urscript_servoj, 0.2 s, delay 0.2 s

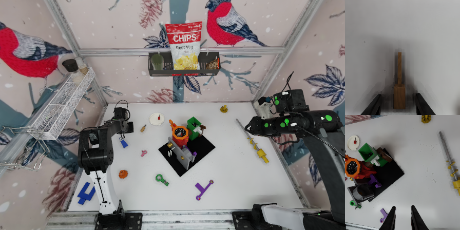R joints 4 76 97 -79 -9 11, 290 -261 305, 50 21 -84, -1 -97 -25, 22. L joints 5 121 80 -18 -1 -2, 501 359 14, 50 6 -87, 13 -99 0, 45. Camera -51 62 798, 65 0 -76, -1 -100 -1
servoj([0.0734, 1.3214, 1.6878, -1.3766, -0.1578, 0.1911]) # right
rq_move(191) # right
servoj([0.0934, 2.1097, 1.3955, -0.3196, -0.0111, -0.0339]) # left
rq_move(126) # left

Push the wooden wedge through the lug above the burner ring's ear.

rq_move(190) # right
servoj([0.0922, 2.1059, 1.3955, -0.3214, -0.0108, -0.0340]) # left
rq_move(255) # left
